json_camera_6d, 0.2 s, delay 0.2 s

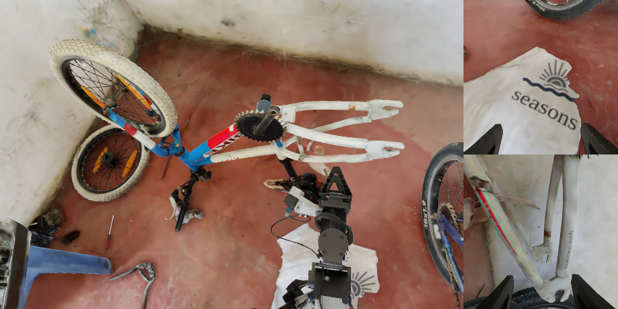R 249 51 757, 16 -93 33, -24 -36 -90, 63. L 250 406 906, 82 -22 53, 50 71 -49, 82. Camera 1128, -25 -43 -87
{"right": {"position": [0.249, 0.051, 0.757], "rotation": [-0.959, -0.062, 0.276, -0.236, -0.363, -0.901], "gripper": 0.063}, "left": {"position": [0.250, 0.406, 0.906], "rotation": [0.273, -0.668, -0.692, 0.504, 0.712, -0.489], "gripper": 0.082}}

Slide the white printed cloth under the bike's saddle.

{"right": {"position": [0.258, 0.024, 0.740], "rotation": [-0.946, -0.095, 0.311, -0.270, -0.302, -0.914], "gripper": 0.063}, "left": {"position": [0.251, 0.403, 0.903], "rotation": [0.259, -0.672, -0.694, 0.515, 0.704, -0.489], "gripper": 0.083}}
